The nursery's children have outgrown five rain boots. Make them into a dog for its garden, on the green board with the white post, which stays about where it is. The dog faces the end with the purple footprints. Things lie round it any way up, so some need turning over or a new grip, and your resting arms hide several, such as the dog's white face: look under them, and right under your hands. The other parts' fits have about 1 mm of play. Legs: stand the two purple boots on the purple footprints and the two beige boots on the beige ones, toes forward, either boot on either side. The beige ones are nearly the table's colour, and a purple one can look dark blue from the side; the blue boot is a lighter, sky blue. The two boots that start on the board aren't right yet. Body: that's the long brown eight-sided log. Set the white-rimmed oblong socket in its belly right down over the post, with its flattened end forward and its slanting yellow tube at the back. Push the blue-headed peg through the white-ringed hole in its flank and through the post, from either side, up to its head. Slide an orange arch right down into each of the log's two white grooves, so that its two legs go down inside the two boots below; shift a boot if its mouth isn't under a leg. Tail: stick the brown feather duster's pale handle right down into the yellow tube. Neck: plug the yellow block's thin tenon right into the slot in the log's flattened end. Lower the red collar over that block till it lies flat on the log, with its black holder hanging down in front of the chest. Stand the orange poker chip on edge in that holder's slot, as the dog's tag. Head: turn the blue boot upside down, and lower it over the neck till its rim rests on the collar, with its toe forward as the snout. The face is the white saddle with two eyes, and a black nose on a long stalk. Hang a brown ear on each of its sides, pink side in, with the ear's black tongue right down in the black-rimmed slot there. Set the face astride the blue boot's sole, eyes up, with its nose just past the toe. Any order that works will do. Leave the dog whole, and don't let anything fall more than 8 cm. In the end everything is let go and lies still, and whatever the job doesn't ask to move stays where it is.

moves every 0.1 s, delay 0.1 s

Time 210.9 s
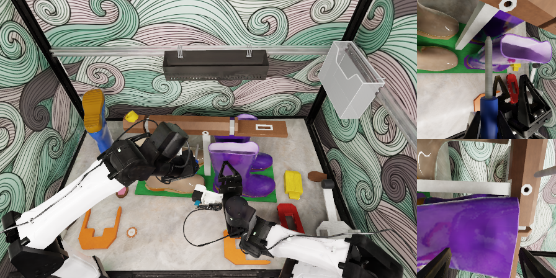C550 R513665351488504599497400504080 L490649342548576544586449494018

L515499517503498499490
L513500516503498499490
L512501515503498499490
L512501515503498499490
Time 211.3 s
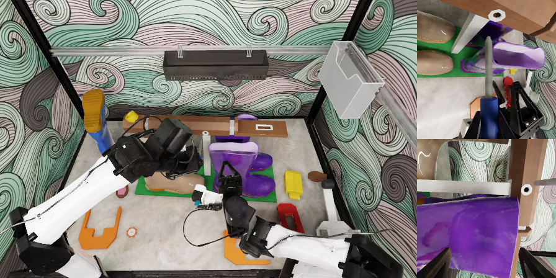C550 R513665351488504599497400504080 L493648344548575545585448494018

L513501515502499499490
L512501514
L509503512
L507504509
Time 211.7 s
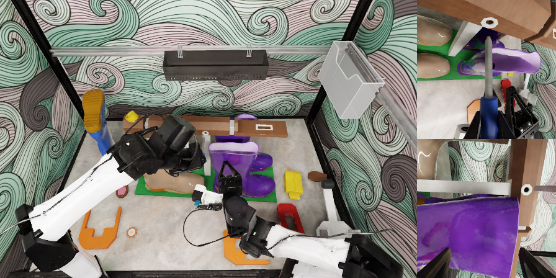C550 R513665351488504599497400504080 L495647346549574546585447494018

L506505508
L506505508
L506505508
L506504507
L504502505
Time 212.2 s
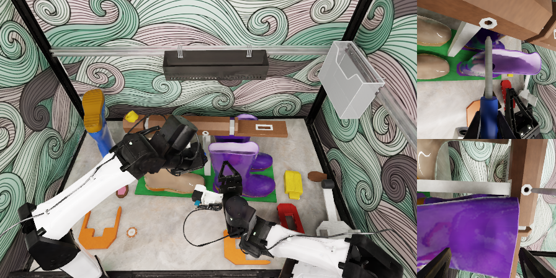C550 R513665351488504599497400504080 L496648347549574546585447495018

L501499503
L500498502
L499498501
hold
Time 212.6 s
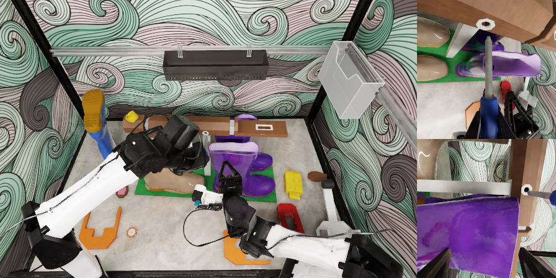C550 R513665351488504599497400504080 L497648348549574546585447494018

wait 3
L498500502501499500490
L497501504
L498501504
L498501503
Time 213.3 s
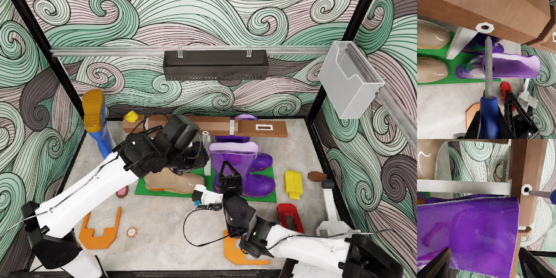C550 R513665351488504599497400504080 L497648349549573548585447494018

L498502501
L498502500
L498502500
L498502500
L498502500
L499503500
L499503500
L499503499
L499501499
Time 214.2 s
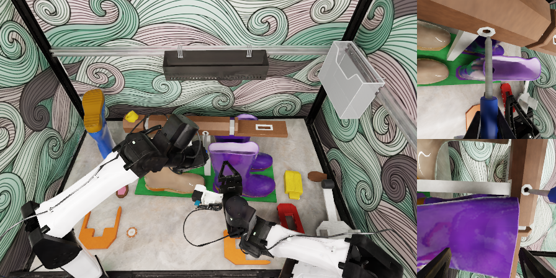C550 R513665351488504599497400504080 L496648350549573548585447494018

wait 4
L499499500
L499499501
hold
L500499501
L501499502
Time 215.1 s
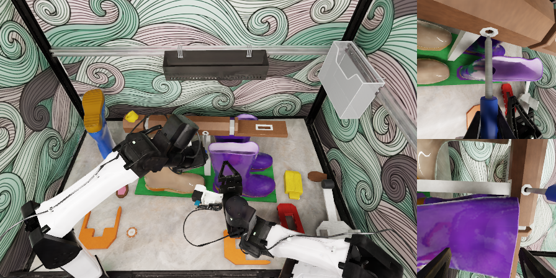C550 R513665351488504599497400504080 L496648350548573548585448494018

L501499503
L501499504
L502499504
L503499504
L504499505
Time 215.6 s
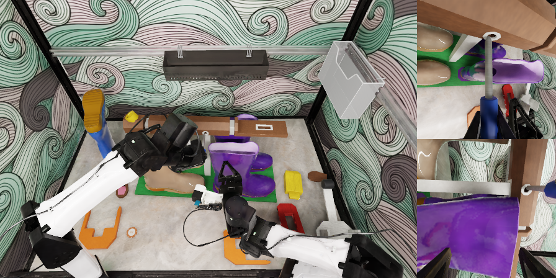C550 R513665351488504599497400504080 L495648351548573549585448495018

L505499506
L505499506
L505499506
L505499506
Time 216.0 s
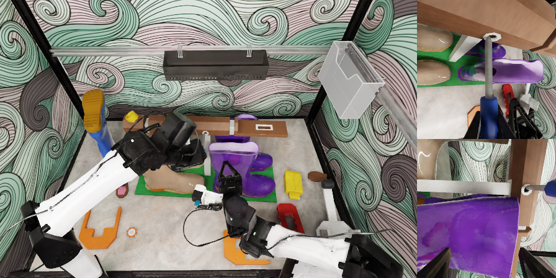C550 R513665351488504599497400504080 L495648351548573548585448494018

L505499506
L505499506
L506499506
L505500506
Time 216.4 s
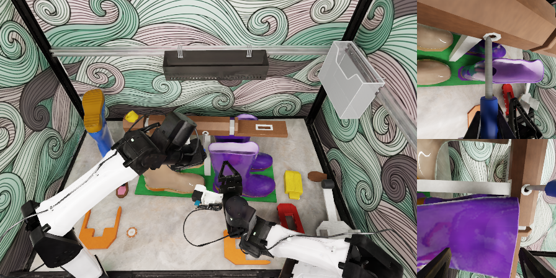C550 R513665351488504599497400504080 L495648351548574548585448494018

L503501504
hold
hold
hold
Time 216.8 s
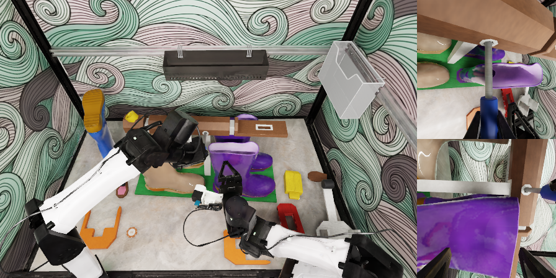C550 R513665351488504599497400504080 L496648353549573548585447494018

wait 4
L501500504
L501500509
L502500514
L501500516
L501500515
L501500514
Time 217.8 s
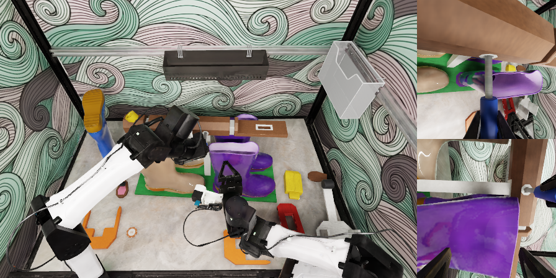C550 R513665351488504599497400504080 L497648357548573549585447495018

L500499514
L500499514
L500500509
L500500507
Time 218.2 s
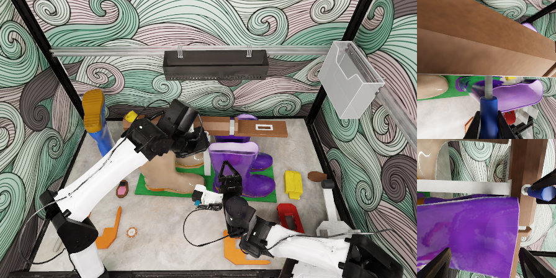C550 R513665351488504599497400504080 L497648362548573549585447495018

L500500507
L499499508
L500499509
L500499508
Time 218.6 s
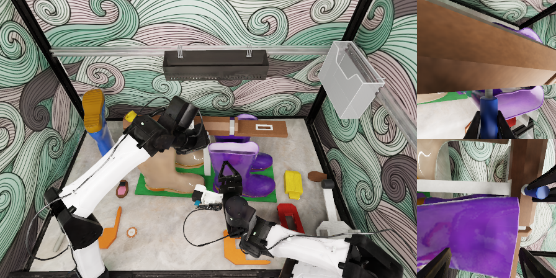C550 R513665351488504599497400504080 L497648365548573549585447495018

L500499508501501501490
L499499507
L499500504
L500499502
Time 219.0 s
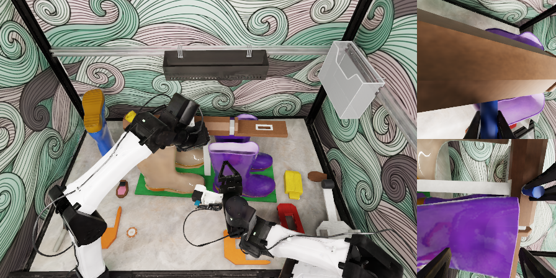C550 R513665351488504599497400504080 L497648368548573549585448495017

hold
hold
L500499501500501499514
L500499501500501499514
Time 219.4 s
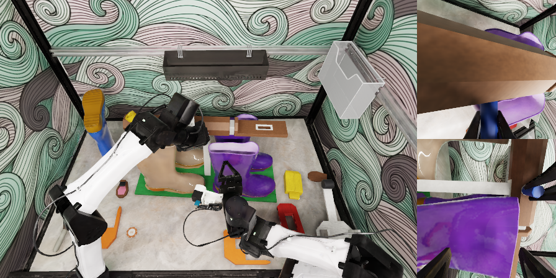C550 R513665351488504599497400504080 L497648368548573549585448494018

L500499501500501499512
hold
hold
L500501498
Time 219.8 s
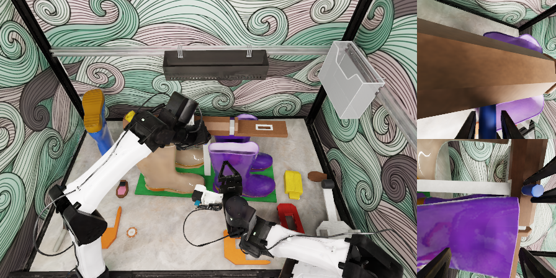C550 R513665351488504599497400504080 L497648369548572549585448493030

hold
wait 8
L492491492
L484480485
L477470478
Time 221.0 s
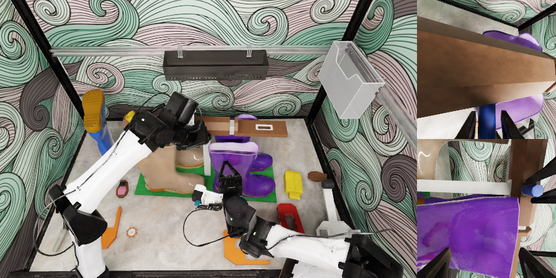C550 R513665351488504599497400504080 L497648368548573548585448494030

L473458473
R510490498500503501500 L478463477
R520479496499506502500 L484478484
R520479496499506502500 L491494490
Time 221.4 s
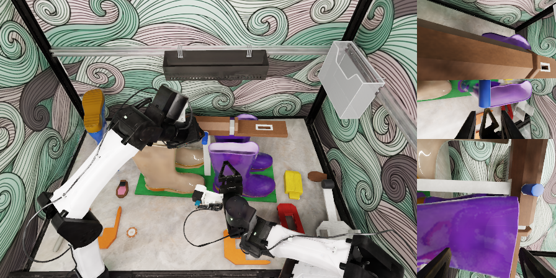C550 R514664350488505599497400504080 L492638363550571550584446493030

R524474497499508503500 L495502494498500502500
R526475498498509502500 L496501496
R529474497498510501500 L497499497
R533470497499510502500 L497499497
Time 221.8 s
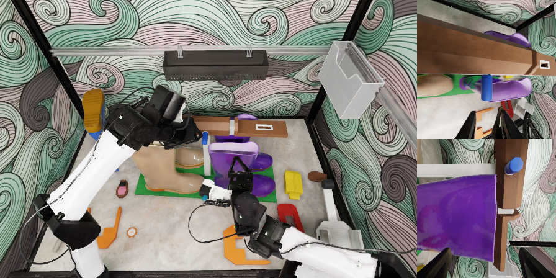C550 R521656349494504600501400504080 L490638361549572549585447494030

R534470497499510501500 L498497498
R533473498498510501500 L499497499
R532472498498509501500 L503503491499500502500
R533472499498509501500 L508510483497500504500
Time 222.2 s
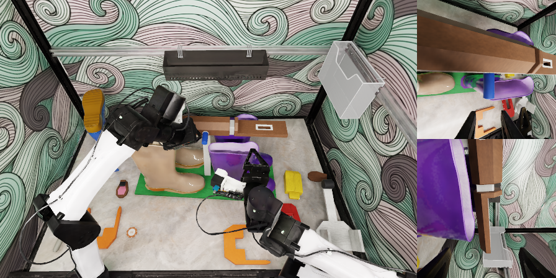C550 R531645348504503600505400502080 L490638361548573548585448494030

R533474499498508501500 L510515477495500506500
R532474498498507501500 L513522470493500508507
R530474497498506502500 L511529469492499510507
R528473498498506502500 L510534468491498511500
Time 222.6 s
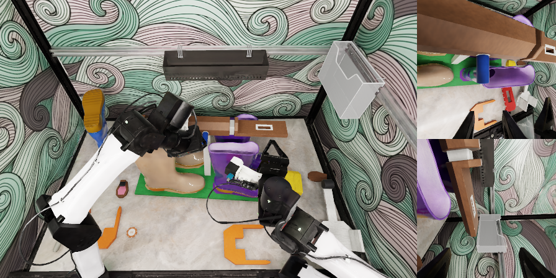C550 R543636348515503599507400502080 L494641353547577544587451493034

R528473497499506502500 L509538468491497512500
R528474497499505502500 L509537468491497512500
R527474496499505502500 L509537469492496512500
R524475495499504502500 L509539471491496512507
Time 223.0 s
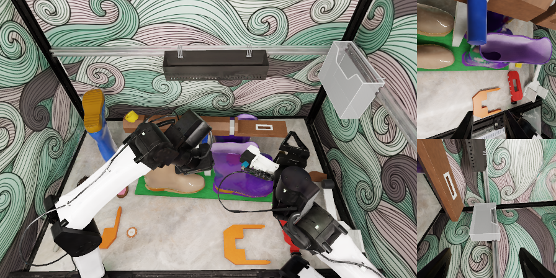C550 R554626348524503597510401500080 L499648342540584536591459495036

R521477494499503502500 L510545472491496513507
R519481495499502502500 L510548474491497514500
R511489497 L512552476491497515500
R502495498 L512553478491497514500
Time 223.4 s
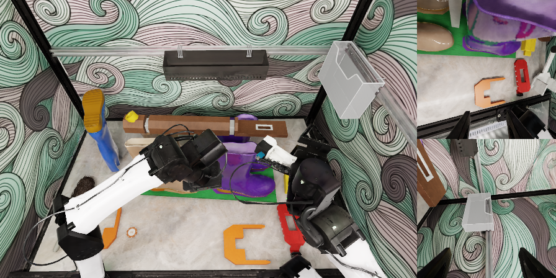C550 R563618346531502595512401498080 L503657332534589529594466497042

R497499499 L511553479491497514500
R497498500 L510554480491498513507
R497497500 L511553481492498513507
R498496500 L511554481492499512500
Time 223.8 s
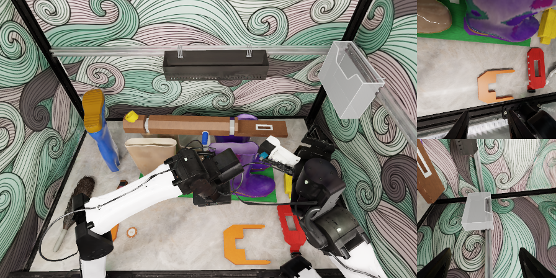C550 R564618345530503595513401499080 L507669325524595522597475499047

R498496500 L513554481491499511500
R498497500 L513555480491499511500
R498499501 L513554480491499511500
L511555478491499511507
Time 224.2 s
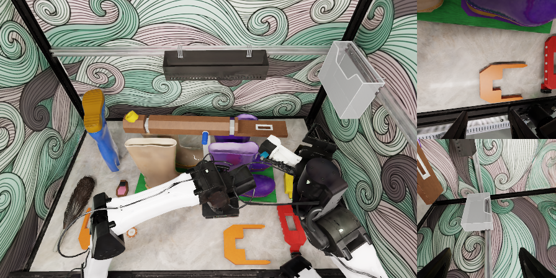C550 R563617345529503596514401499080 L512682320516598515599484500048

L509553479492499510507
L506549480492499509500
L504542483493499508500
L502537485494499508500
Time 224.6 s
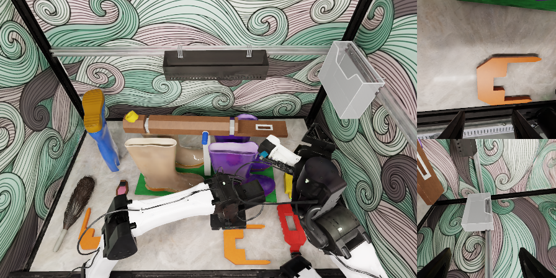C550 R563617345529503596514401499080 L516694315511599508599489500055

L500534487495499508500
L498531487496499508500
L497529488496499508500
L496527489496499507500
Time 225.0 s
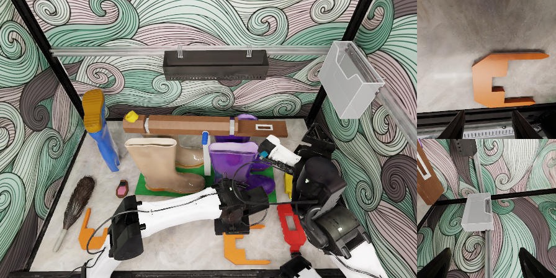C550 R563617345529503596514401499080 L518699313509600505600491500055

L495527490497499507500
L495527490497499508500
L495527490497500508500
L495526490497500508500
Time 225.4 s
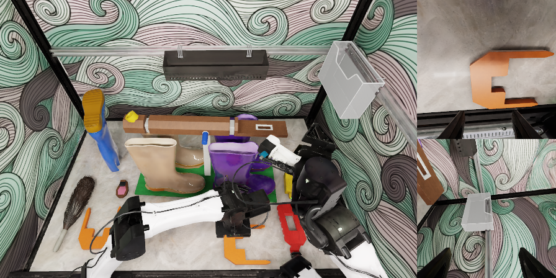C550 R563617345529503596514401499080 L519702311508600503600492500055

L494521492497499507500
L494518493498499506500
L493517494498499506500
L493517494498499506500
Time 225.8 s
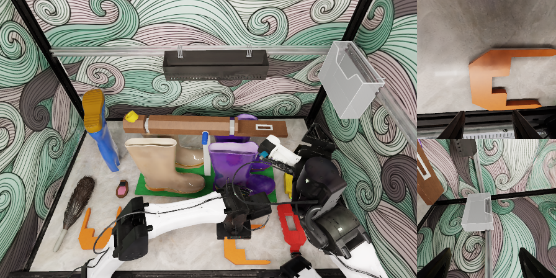C550 R563617345529503596514401499080 L519704311507600502600493500055

L493517494498499506500
L492517494498499506500
L493515495498499506500
L495511496499500505500
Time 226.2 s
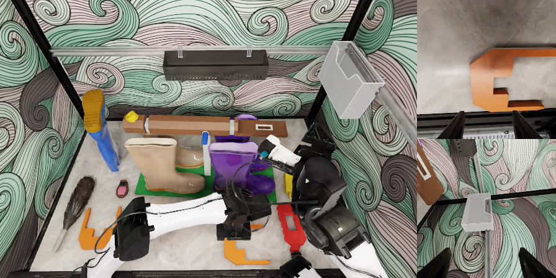C550 R563617345529503596514401499080 L518706310505600501600495500055

L497505498
L497499499
L497497500
L498497500
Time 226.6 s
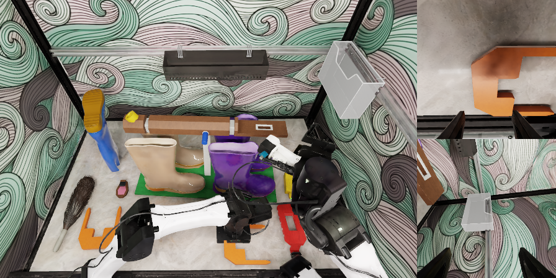C550 R563617345529503596514401499080 L518709309502600500600498500055

L499497501
L500497501
L501497501
L501497502
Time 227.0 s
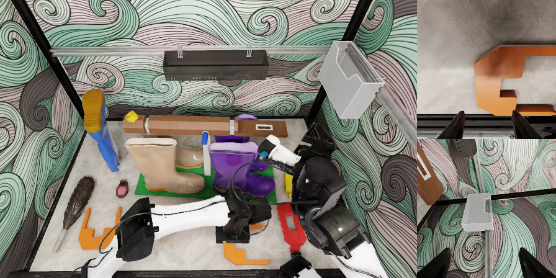C550 R563617345529503596514401499080 L517709309500600500600500500055

L502497502
L502497502
L502497501
L501498501
hold
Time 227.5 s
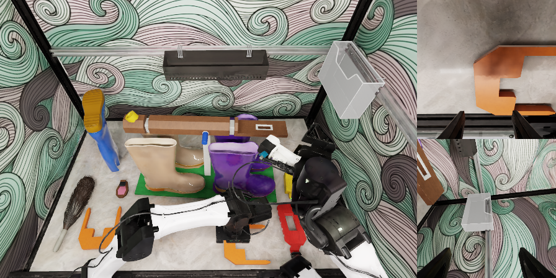C550 R563617345529503596514401499080 L517708309501600500600499500055

hold
L500512500
L500524499
L500531499
L501530500
L505524501
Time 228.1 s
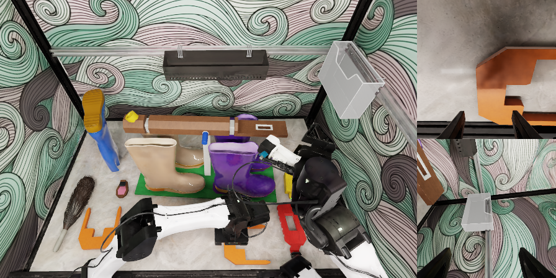C550 R563617345529503596514401499080 L516714309499600500600501500055

L504522501
L503521500
L501522500
L500520500
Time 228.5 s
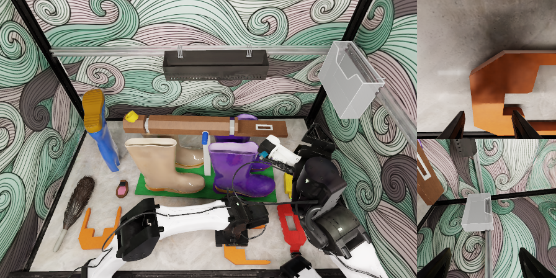C550 R563617345529503596514401499080 L517717309502600501600498500055

L499519499
L499518499
L498517499
L498516499499500502494
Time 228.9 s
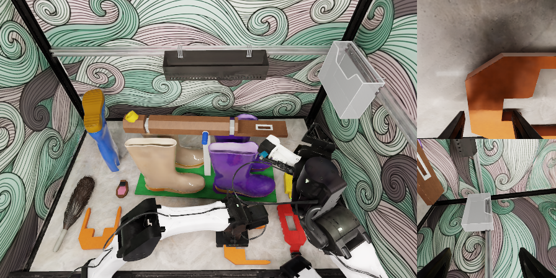C550 R563617345529503596514401499080 L518719309503600501600497500055

L497515499499500502494
L497514499
L497513498
L497513498
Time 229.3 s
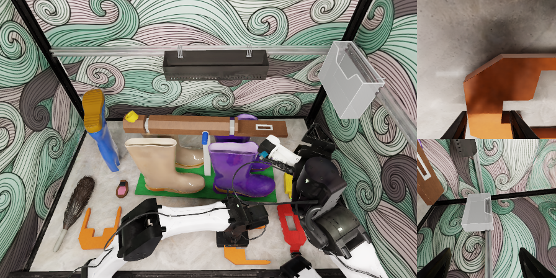C550 R563617345529503596514401499080 L518720309503600501600497500050

L497512499
L498508499499500501488
L500503499499500500488
L501499499499500500494
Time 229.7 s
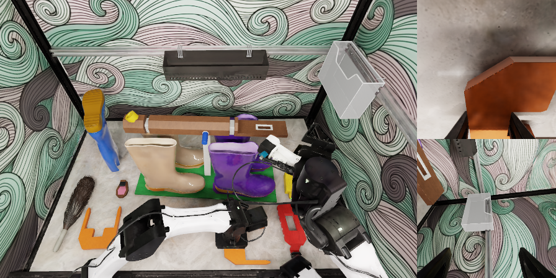C550 R563617345529503596514401499080 L517723309501600501600499500042

hold
hold
hold
L501499499499500500460
L500499499500500500460
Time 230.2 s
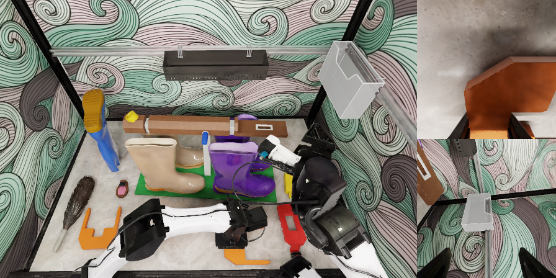C550 R563617345529503596514401499080 L517723309501600501600499500040

L500499500500500500461
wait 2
L500486500
L500474500
L500463500
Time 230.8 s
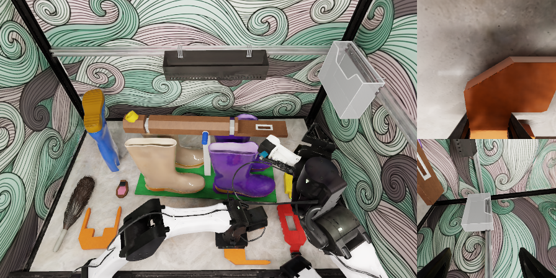C550 R563617345529503596514401499080 L517722309500600500600500500040

L498457500
L496467499
L494477498
L494484498
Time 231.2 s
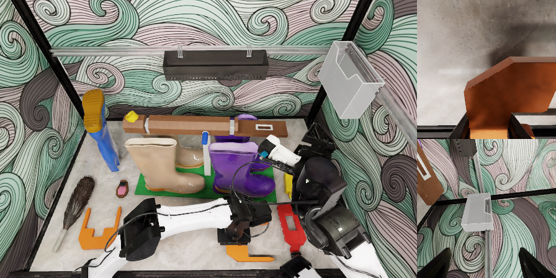C550 R563617345529503596514401499080 L518714309500600500600500500040

L497486499
L499486500
L500486500501500497490
L501486501501500497490
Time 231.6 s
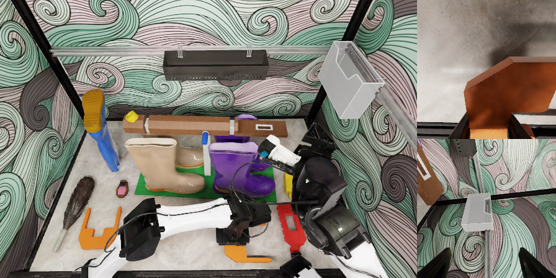C550 R563617345529503596514401499080 L517714309498600499600502500040

L501487501501500497490
L501491500
L501496500
hold
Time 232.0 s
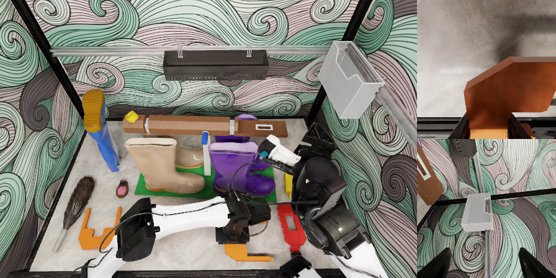C550 R563617345529503596514401499080 L517710309501600500600499500040

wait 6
L491497501497496501490
L483493501494492501490
R490510494497497500500 L472488499491488502490
R479519488494493501500 L463484500488485502490
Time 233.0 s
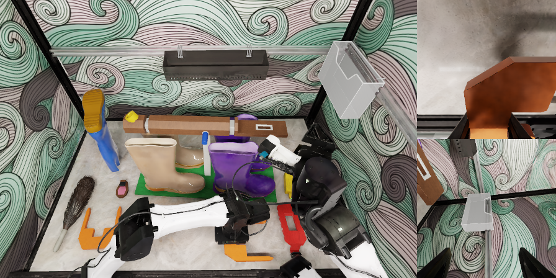C550 R563617345529503596514401499080 L515709308501600497600499503040

R480521488494494501500 L469487500490487502490
R482530487491496500493 L472489498490488502490
R483536485490496499493 L474492495490488503490
R477544484488494498500 L470493494489488504490
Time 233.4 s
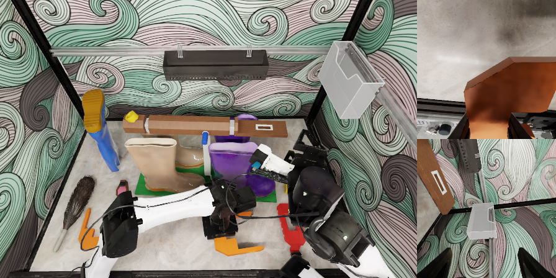C550 R554619341517505598516401503076 L507704309502599490599500516040

R478547483488494497495 L468491495489486504490
R480546482489495497495 L468489495489486503490
R481546481489495497500 L468489494488486503490
R483545481490495497494 L469490493488486503490
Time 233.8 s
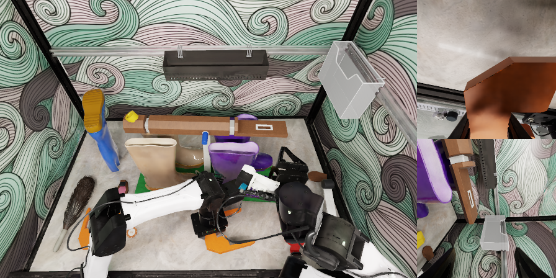C550 R544629335502514599515402514070 L498701309502598482596503528040

R484545481491495497495 L469491492488486503490
R484545481492495497500 L469491491488487503490
R483545481493495496495 L471491491488488503490
R483544481494495496495 L474492491489489503490
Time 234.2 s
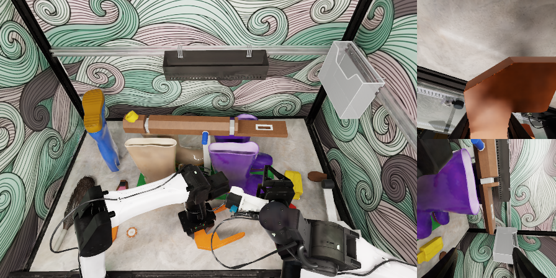C550 R535639328488522597513404524064 L490697309505596474591506540040

R485542482495496496500 L476494491489490503490
R486541481496495496495 L482497491491493503490
R487539480497495496495 L488499492493495503490
R487538479497495496500 L493501492495497503490
